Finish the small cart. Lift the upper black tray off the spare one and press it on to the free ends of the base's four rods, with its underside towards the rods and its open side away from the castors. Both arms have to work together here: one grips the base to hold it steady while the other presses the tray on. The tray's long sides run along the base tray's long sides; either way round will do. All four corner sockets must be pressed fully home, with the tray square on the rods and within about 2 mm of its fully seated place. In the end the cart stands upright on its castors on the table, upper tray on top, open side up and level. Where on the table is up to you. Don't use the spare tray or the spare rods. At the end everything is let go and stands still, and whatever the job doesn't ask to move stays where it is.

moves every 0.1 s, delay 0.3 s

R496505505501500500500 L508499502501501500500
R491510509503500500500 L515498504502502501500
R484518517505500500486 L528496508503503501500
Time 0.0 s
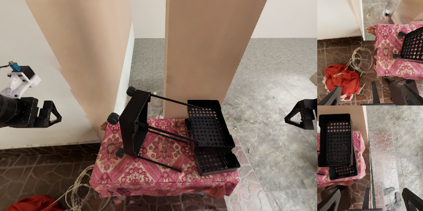C546 R596579311501587548600501496095 L417581315502589546600498499095

R479519523509501499486 L535493512506503502500
R478517528512502499492 L538490514508503502500
R479516532514503499489 L537490515508502502500
R481515535516504499489 L536489515509500501500
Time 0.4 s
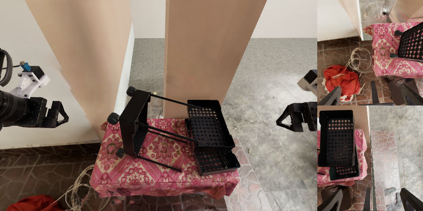C546 R592585313499588547600502499085 L424582316504589545600499494095

R481515537516504499494 L536489516509500501500
R487506530515504499500 L526490515508498501500
R486504531515504500489 L526492517508498501500
R484507532515504500489 L529492519508499501500
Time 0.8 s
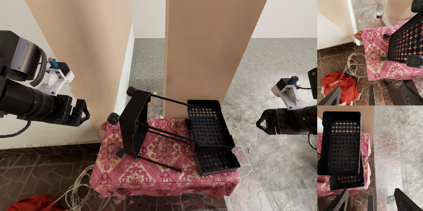C546 R583595320499585553600500502071 L438580318507587549599501485095

R479514534515503500493 L536491521509501501500
R484510529512503500500 L529490518509500501500
R485511531512504500491 L528489519510500500500
R484511532513504500491 L530489519510500500500
